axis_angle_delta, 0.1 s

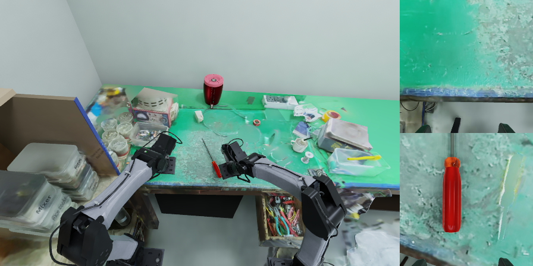R 369 -44 98, 44 18 -88, 39 -92 0, 57. L 316 237 180, 48 5 -88, 5 -100 -3, 54. Camera -105 77 868, 67 2 -74, 6 -100 3

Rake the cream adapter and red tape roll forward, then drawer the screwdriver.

right position: 1.3 2.7 -0.8; rotation: 0.36 -0.90 0.24 2.3; gripper: 5.7
left position: -0.1 0.5 0.3; rotation: -0.32 -0.26 -0.91 3.8; gripper: 5.5
